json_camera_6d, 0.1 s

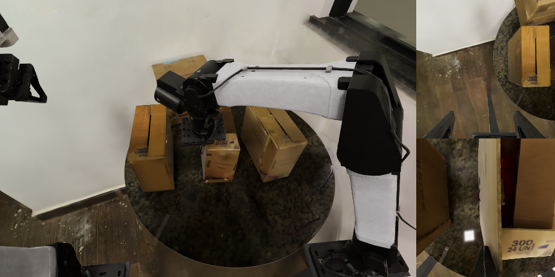R -10 5 595, 2 35 94, 99 -10 2, 0. L -353 -76 406, -5 25 97, 100 -6 6, 69. Camera 678, 0 -65 -76
{"right": {"position": [-0.010, 0.005, 0.595], "rotation": [-0.099, -0.932, 0.349, 0.995, -0.100, 0.017], "gripper": 0.000}, "left": {"position": [-0.353, -0.076, 0.406], "rotation": [-0.074, -0.967, 0.244, 0.996, -0.060, 0.064], "gripper": 0.069}}

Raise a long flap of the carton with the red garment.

{"right": {"position": [0.011, -0.003, 0.596], "rotation": [-0.089, -0.942, 0.324, 0.996, -0.077, 0.051], "gripper": 0.000}, "left": {"position": [-0.352, -0.076, 0.406], "rotation": [-0.074, -0.967, 0.245, 0.996, -0.060, 0.066], "gripper": 0.070}}
